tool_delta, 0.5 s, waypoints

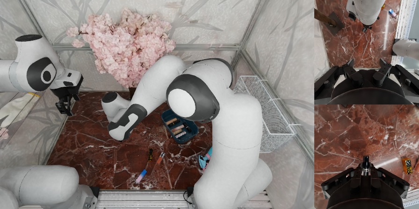R -206 804 444, 0 100 0, 91 0 -41, 19. L -389 544 449, -2 100 1, 2 1 -100, 85. Camera 872, -1 76 65, 100 1 0

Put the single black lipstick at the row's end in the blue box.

R556566482501500517481
